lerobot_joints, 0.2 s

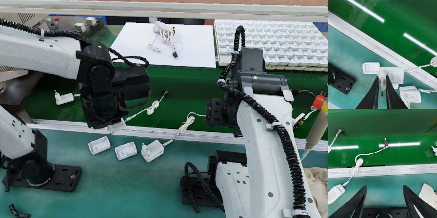R joints -3 31 34 -63 0 0, 155 -247 119, 50 -2 -87, -4 -100 0, 74. L joints -64 80 54 -68 -20 -96, 139 82 93, 27 22 -94, 53 -85 -4, 13. Camera -227 -126 554, 68 8 -73, 11 -99 -2
{"right_j1.pos": -2.6, "right_j2.pos": 31.1, "right_j3.pos": 33.9, "right_j4.pos": -63.2, "right_j5.pos": -0.2, "right_j6.pos": 0.0, "right_grip.pos": 78, "left_j1.pos": -64.1, "left_j2.pos": 80.2, "left_j3.pos": 53.7, "left_j4.pos": -68.1, "left_j5.pos": -19.6, "left_j6.pos": -96.4, "left_grip.pos": 14}

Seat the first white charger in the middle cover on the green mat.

{"right_j1.pos": -2.6, "right_j2.pos": 31.1, "right_j3.pos": 33.9, "right_j4.pos": -63.2, "right_j5.pos": -0.2, "right_j6.pos": 0.0, "right_grip.pos": 79, "left_j1.pos": -77.7, "left_j2.pos": 80.8, "left_j3.pos": 57.4, "left_j4.pos": -73.8, "left_j5.pos": -16.9, "left_j6.pos": -108.4, "left_grip.pos": 0}
